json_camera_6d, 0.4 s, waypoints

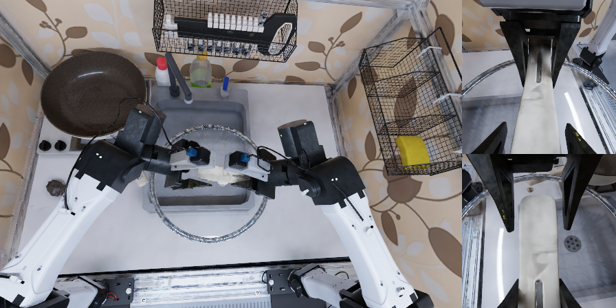R 15 56 586, -79 13 60, 10 -93 34, 35. L -54 43 571, 81 26 52, -9 94 -33, 58. Camera 862, 12 -32 -94
{"right": {"position": [0.015, 0.056, 0.586], "rotation": [-0.606, -0.333, -0.722, 0.103, -0.933, 0.344], "gripper": 0.035}, "left": {"position": [-0.054, 0.043, 0.571], "rotation": [0.577, -0.220, -0.787, -0.088, 0.941, -0.327], "gripper": 0.058}}

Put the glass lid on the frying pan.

{"right": {"position": [0.015, 0.056, 0.587], "rotation": [-0.607, -0.334, -0.721, 0.103, -0.933, 0.345], "gripper": 0.000}, "left": {"position": [-0.054, 0.046, 0.578], "rotation": [0.582, -0.242, -0.776, -0.080, 0.933, -0.350], "gripper": 0.058}}
